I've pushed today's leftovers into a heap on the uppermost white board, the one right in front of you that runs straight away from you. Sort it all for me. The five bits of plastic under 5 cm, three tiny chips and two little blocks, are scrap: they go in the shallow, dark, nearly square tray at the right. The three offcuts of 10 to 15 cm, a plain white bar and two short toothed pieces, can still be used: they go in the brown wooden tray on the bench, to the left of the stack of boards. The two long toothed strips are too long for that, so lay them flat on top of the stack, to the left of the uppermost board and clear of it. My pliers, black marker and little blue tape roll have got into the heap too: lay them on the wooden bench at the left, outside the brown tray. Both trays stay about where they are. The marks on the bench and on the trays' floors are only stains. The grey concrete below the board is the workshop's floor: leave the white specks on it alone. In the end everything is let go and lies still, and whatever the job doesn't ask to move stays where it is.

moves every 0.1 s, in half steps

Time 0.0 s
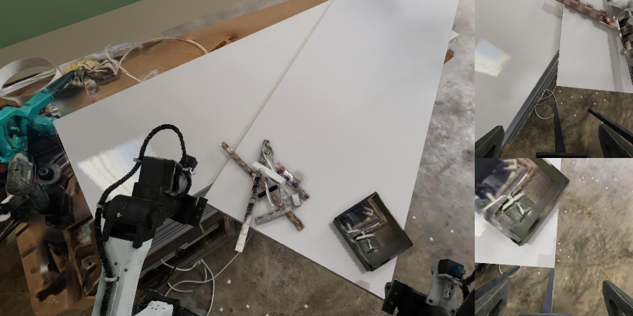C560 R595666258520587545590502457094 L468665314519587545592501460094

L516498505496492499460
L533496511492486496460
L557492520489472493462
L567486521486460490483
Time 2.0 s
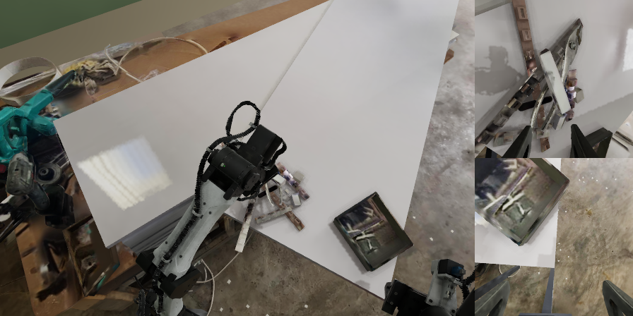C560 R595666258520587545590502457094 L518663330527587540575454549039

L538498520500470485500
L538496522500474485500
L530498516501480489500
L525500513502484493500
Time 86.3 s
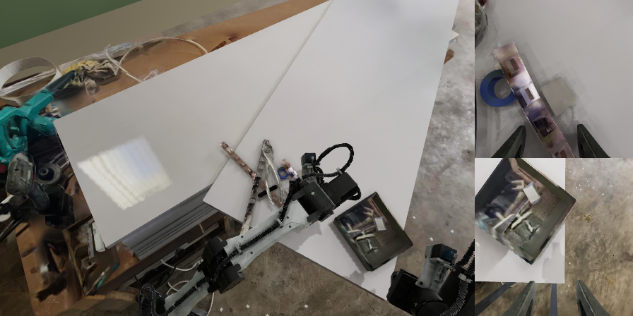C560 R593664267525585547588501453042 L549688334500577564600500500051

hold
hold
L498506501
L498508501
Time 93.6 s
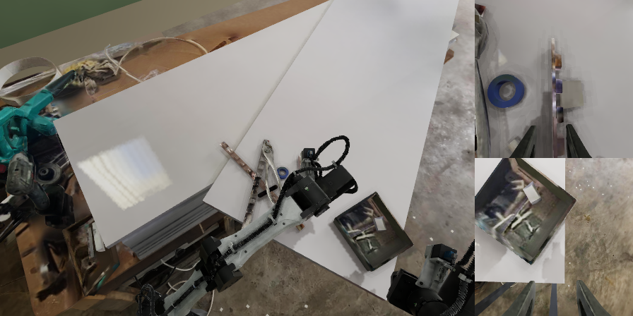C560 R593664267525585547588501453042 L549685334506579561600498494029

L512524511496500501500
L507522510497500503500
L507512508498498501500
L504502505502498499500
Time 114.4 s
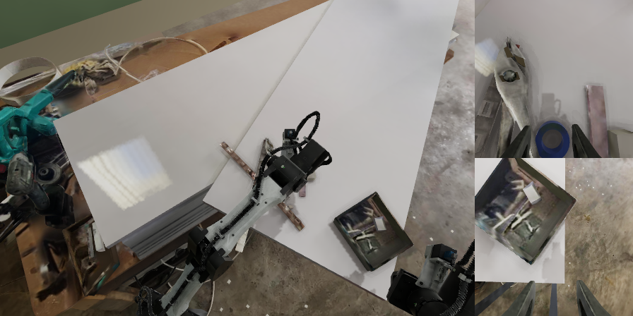C560 R593664267525585547588501453042 L537683348505579562600497496041

L510398432516500491500
L524404415516500491500
L529420418516500491500
L524426430515496487500
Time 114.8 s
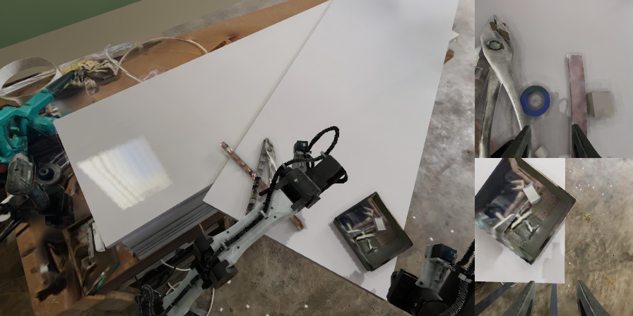C560 R593664267525585547588501453042 L543682336504579561600502491041

L517428447518494484500
L510430459518492484500
L504430474517492482500
L504432480515494483500
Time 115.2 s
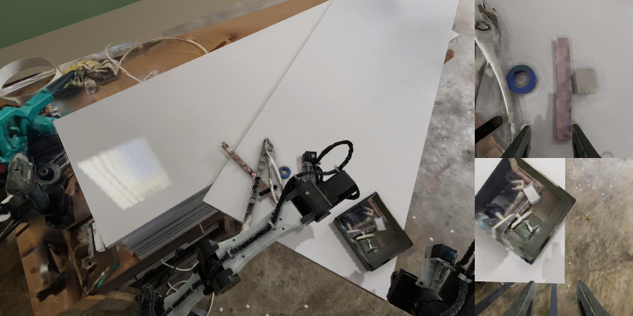C560 R593664267525585547588501453042 L547682330504578562600502491041

L502440487514494485500
L504444486512494486500
L506450486513496488500
L508454485511496488500
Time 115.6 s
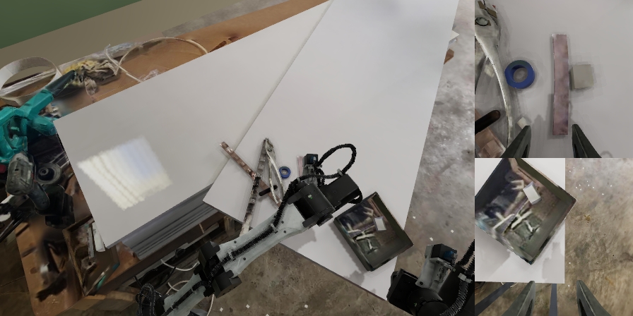C560 R593664267525585547588501453042 L548682328503578562600502492041

L507454489511496488500
L511456494510496486500
L516458497512498484500
L517458501512498484500
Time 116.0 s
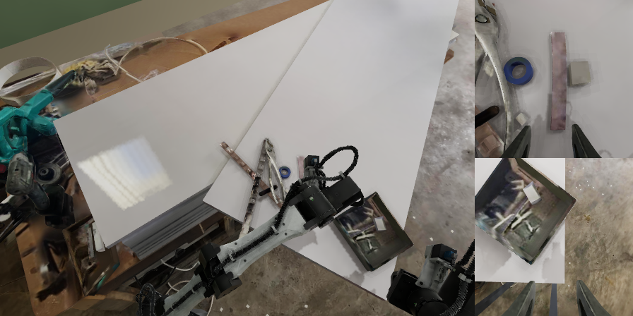C560 R593664267525585547588501453042 L548682327503578562600502492041

L517460501512498486500
L515458502512498484500
L515458502512498484500
L516458503512498484500
L514458504512498484500
L516458503512498484500
L516458503512498484500
L516458503512498484500
L516458503512498484500
L514458504512498484500
L514458504512498486500
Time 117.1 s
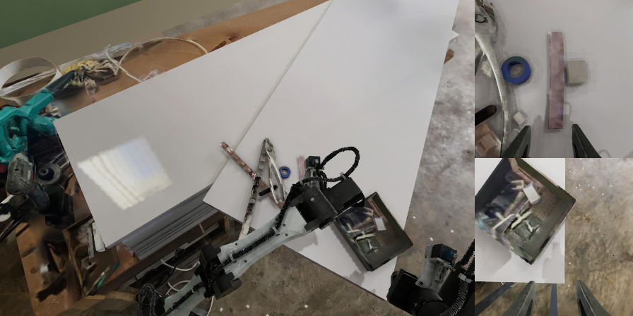C560 R593664267525585547588501453042 L549682327504578563600501492041

L509462503510498486500
L508464504509498489500
L506464505509498489500
L505464503509498489500
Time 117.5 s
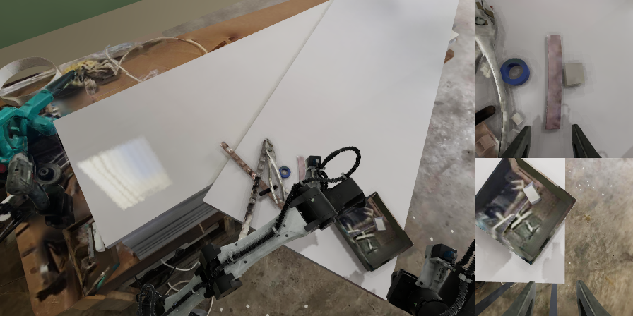C560 R593664267525585547588501453042 L549681327505577564600500492041

L505468503507498489500
L505468503507498489500
L505468503507498489500
L505468503507500489500
L505468503507500489500
L505468503507500489500
L504470501508500491500
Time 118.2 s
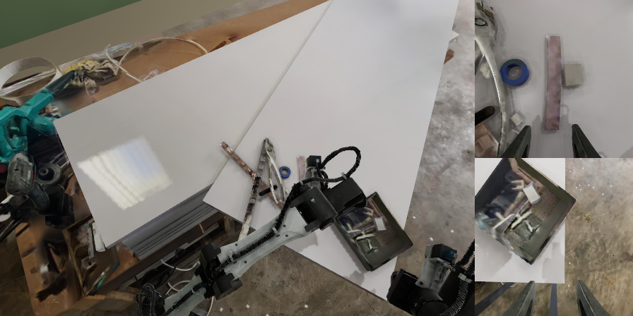C560 R593664267525585547588501453042 L550681327505576564600499493041

L503470501506500492500
L502472499506500492500
L500472500506500492500
L500472500506500492500
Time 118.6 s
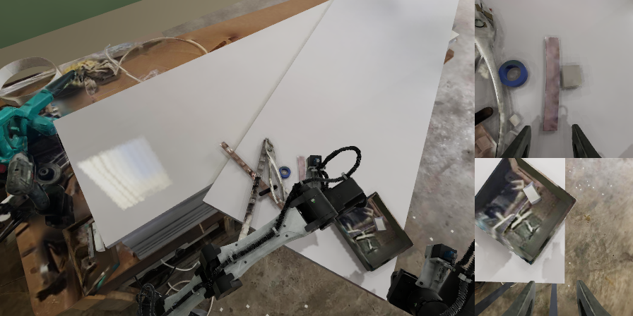C560 R593664267525585547588501453042 L550681327506576565600498493041

L500472500505500494500
L497472499505500494500
L497472499505500494500
L495478497
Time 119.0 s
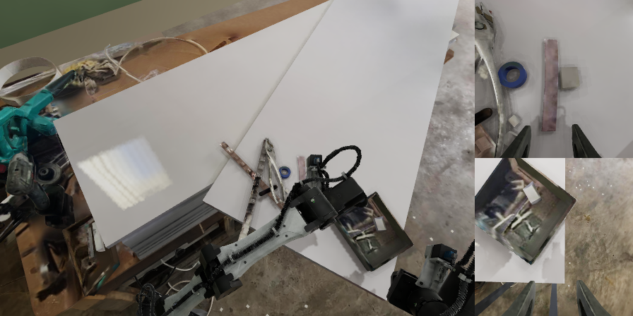C560 R593664267525585547588501453042 L551680327507576565600497493041

L495478497
L495478497
L495478497
L495478497
L495478497
L495478497
L495478497
L495478497
L495478497
L497478497
L497476499505500494500
L497476499505500494500
L497476499505500494500
L497476499505500494500
L497476499505500494500
L497476499505500494500
L497480499
L499486498
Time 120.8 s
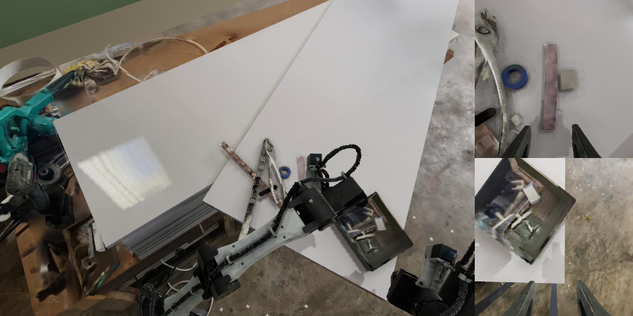C560 R593664267525585547588501453042 L550677327508574567600495493041

L500496500
hold
L501506502
hold
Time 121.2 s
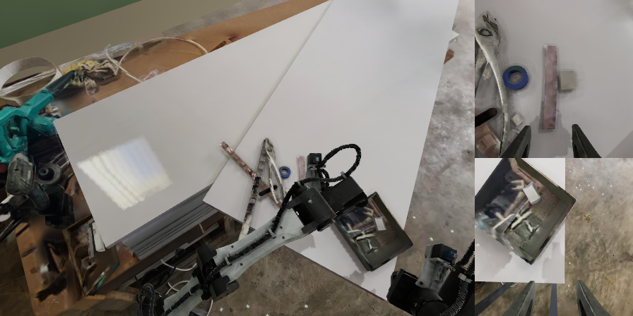C560 R593664267525585547588501453042 L550677327509574567600495493041

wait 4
L501508504
L503514510496502501500
L503522516495502504500
L503530524491504505500
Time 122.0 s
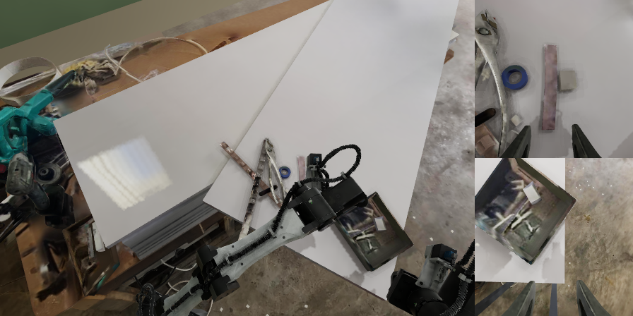C560 R593664267525585547588501453042 L550677327509574567600495493041

L506540525487506506500
L508552531485508507500
L511570534484506509500
L517578533486506509500
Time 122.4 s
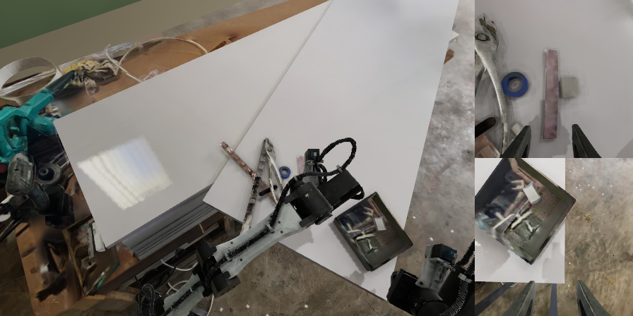C560 R593664267525585547588501453042 L550678331510575565600494492041

L520572525490506507500
L519554519493506504500
L514542517492506502500
L509540516492504502500
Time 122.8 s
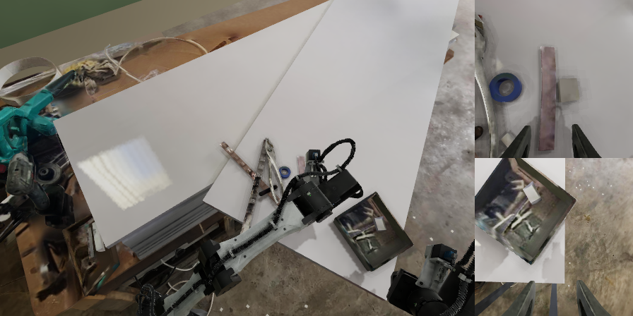C560 R593664267525585547588501453042 L552682332510576565599495491041

L505544515491502505500
L500550515490500509500
L500552513490500509500
L500556513489500512500
L498562513489500512500
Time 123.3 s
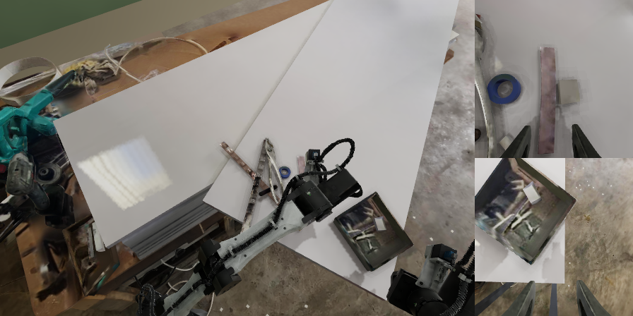C560 R593664267525585547588501453042 L552682333510576565599495491041

L498562513489500512500
L497560511489500512500
L500552513490500509500
L500548513490500509500
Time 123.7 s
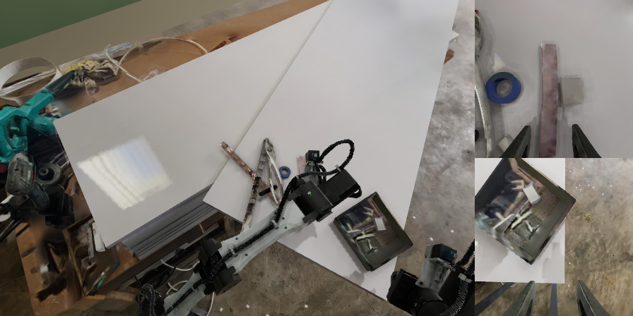C560 R593664267525585547588501453042 L551684333508577564600496491041

L500548513490500509500
L500548513490500509500
L500548513490500509500
L500546513490500509500
L499540509492500507500
L498524501494500506500
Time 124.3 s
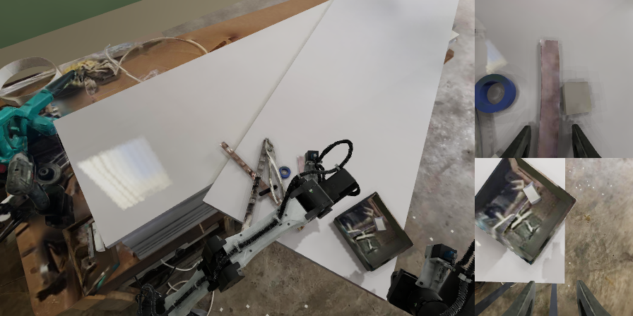C560 R593664267525585547588501453042 L552689335506578563600499493041

L498512494495502504500
L498512494495502504500
L498512494495502504500
L498514494495502504500
L498512494495502504500
L498514494495502504500
L498512494495502504500
L498514494495502504500
L498512494495502504500
L496512495495502504500
L498510494495502504500
L498506494495502504500
L498506494495502504493
L496508495495502504493
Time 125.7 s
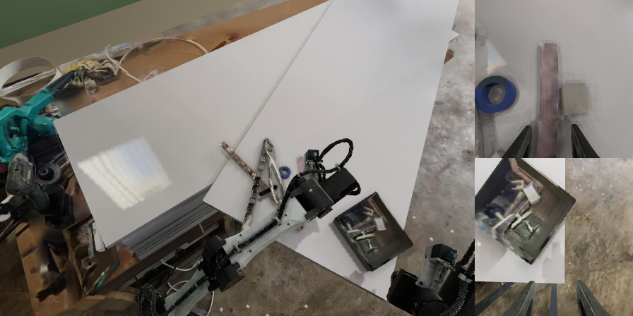C560 R593664267525585547588501453042 L552687335507577563600498493037

L496514495493502504486
L496516493494502506486
L496516493494502506486
L496516495494502506486
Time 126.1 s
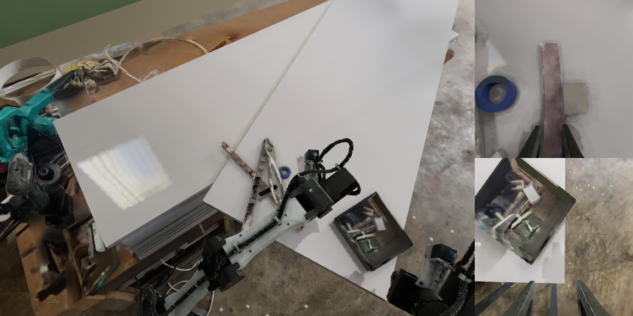C560 R593664267525585547588501453042 L552687335506577563600498492020

L496514495493502504488
L496516495493502504489
L496518495494502506494
L496518495494502506495
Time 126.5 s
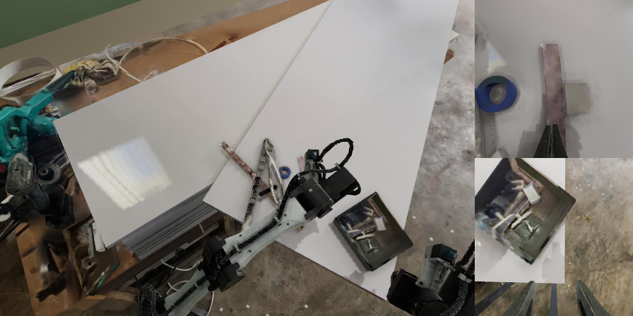C560 R593664267525585547588501453042 L552687335507577563600497492001

L496518495494502506500
L496518495494502506500
L496518495494502506500
L497500499500502500500
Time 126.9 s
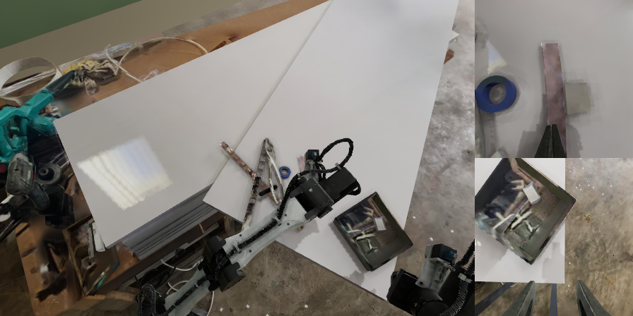C560 R593664267525585547588501453042 L552687335507578563600498492000

L498480501505504494500
L496444501515504487500
L497408503525506480500
L496402501522504483500
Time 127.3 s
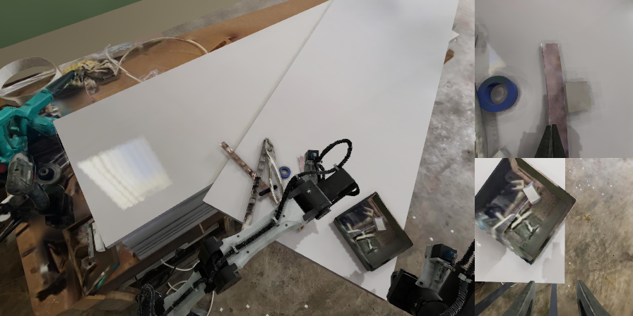C560 R593664267525585547588501453042 L551686334509576564599497490000

L499398503520504485500
L499404504519502488500
L494424500515502493500
L492460494506502498500
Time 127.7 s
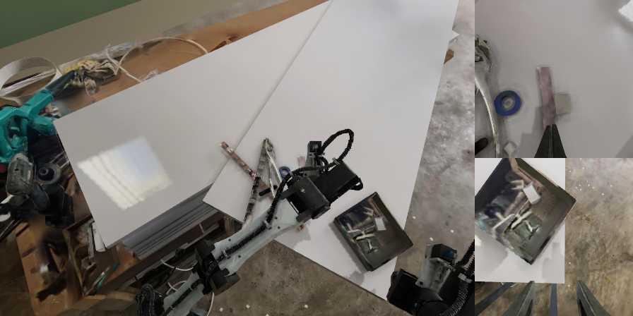C560 R593664267525585547588501453042 L552673335516570569599489488000

L494486494500502500500
L496496493
L498496494
L501496496
L501496496
L499496496
L501496496
L501496496
L501496496
L501496496
L501494496
L501496496
L501496496
L501494496
L500502487500500500536
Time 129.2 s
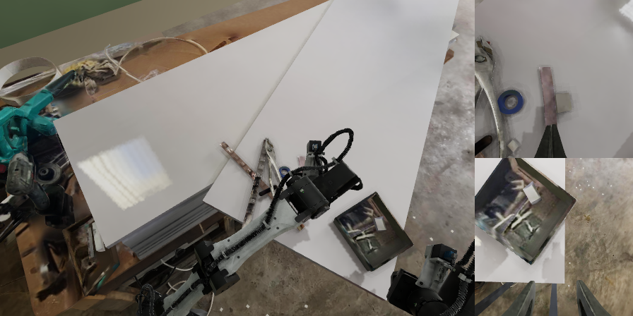C560 R593664267525585547588501453042 L552673335516570569599490488007

L501508477501500502536
L502516460504496505522
L502502447511492501500
L510490457520490496500
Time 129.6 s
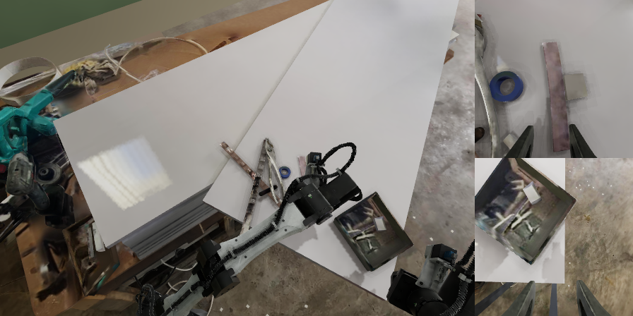C560 R593664267525585547588501453042 L551685330507575565599502488035

L513488481525488492500
L506482527527484492500
L500480554527484492500
L501474550524486490500
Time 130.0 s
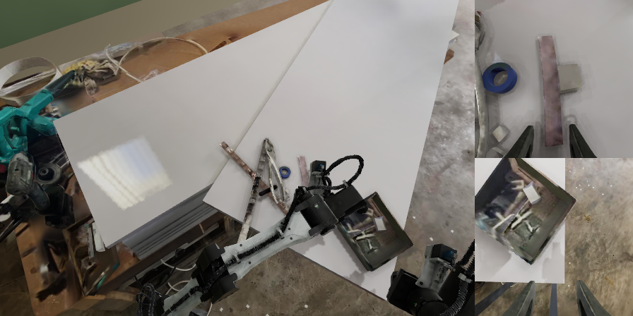C560 R593664267525585547588501453042 L552686330504571571600504491035

L500498546517488495500
L499516538513490500500
L501528531509494503500
L501526525508494504500
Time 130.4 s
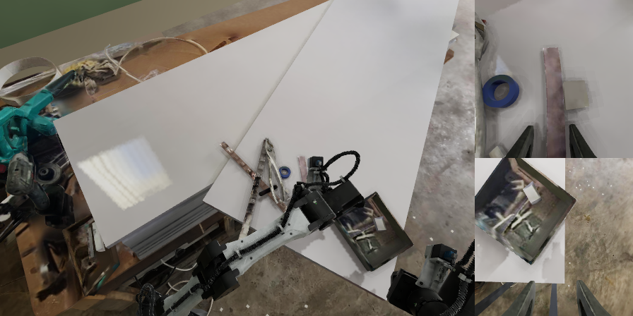C560 R593664267525585547588501453042 L552688334502568573600503494035

L499510517508496500500
L498490513511496494500
L497498509508498498500
L495504504
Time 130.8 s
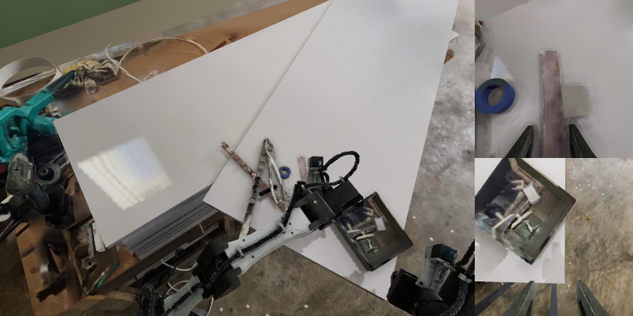C560 R593664267525585547588501453042 L553689336502566575600502496035

L491510499499500503500
L492514494495500506500
L492516494495500506500
L492516494495500506500
L492516494495500506500
L492516494495500506500
L492516494495502506500
L492516494495500506500
L492514494495500506500
L492514494495500506500
L492514494495500506500
L492514496495500506500
L492514496495500506500
L494514495495500506500
L494514495495502506500
L492514496495500506500
L494514495495500506500
L494514495495502506500
L492518496495500506500
L494522494495502506500
L492522496495500506500
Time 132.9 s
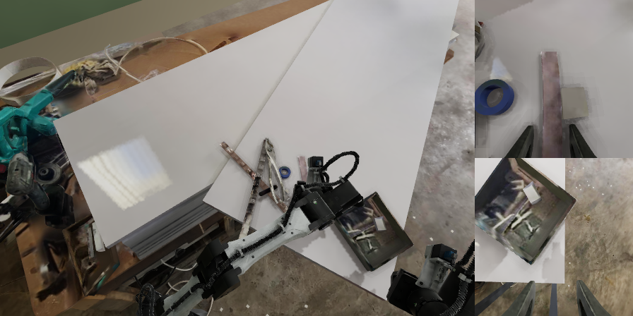C560 R593664267525585547588501453042 L553689336502566575600502496035

L492522494495500506500
L492522494495502506495
L492522494495500506495
L492522494495502506490
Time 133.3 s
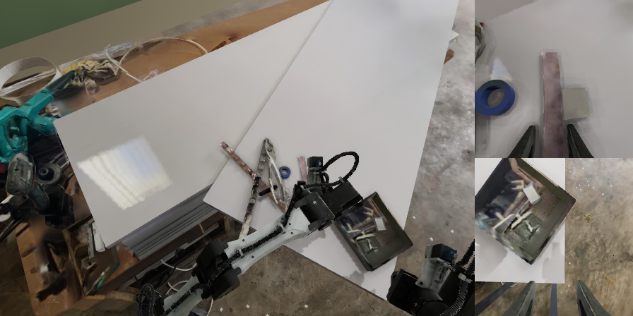C560 R593664267525585547588501453042 L553689336502565576600502496030

L494522494494502506490
L493522492494502506490
L493522492493502504490
L495522491493502504490
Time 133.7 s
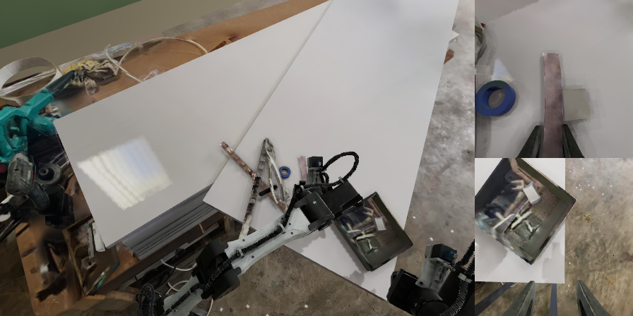C560 R593664267525585547588501453042 L553689336501565576600502496021

L495522491493502504490
L495522491493502504495
L495522491493502504495
L495522491493502504495
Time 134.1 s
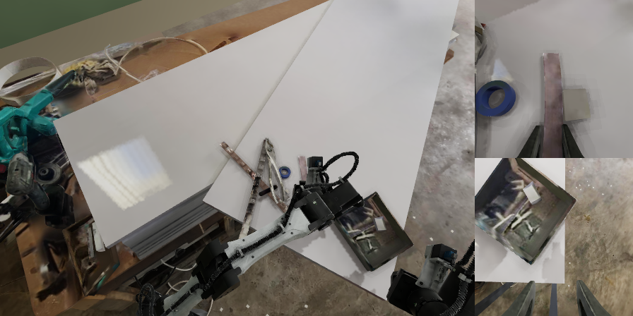C560 R593664267525585547588501453042 L553689336501565576600502496020

L495522491493502504505
L495522491493502504500
L496522493493502504500
L496522493493502504500
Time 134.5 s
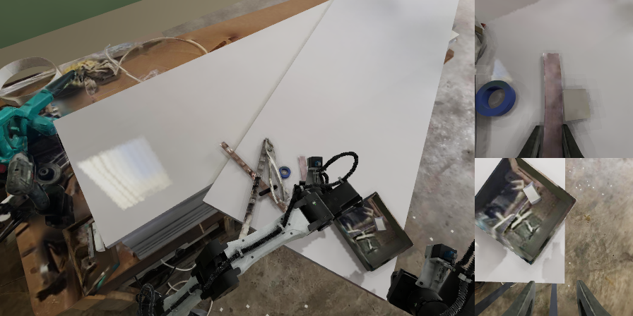C560 R593664267525585547588501453042 L553689336502564576600501496020

L496522493493502504500
L496522493494502506500
L496522493492502507500
L496522493492502507500
L496520493492502507500
L496520493492502507500
L496522493492502507500
L496522493492502507500
L494508489490504507500
L493494485488504508500
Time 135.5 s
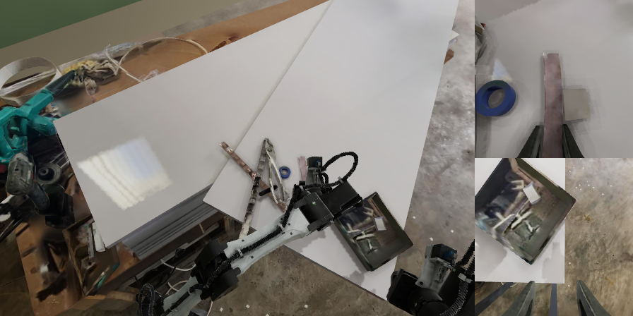C560 R593664267525585547588501453042 L553689336502565576600502496020

L489462478491506505500
L488432474496508501500
L490432476499508503500
L498432480501508504500
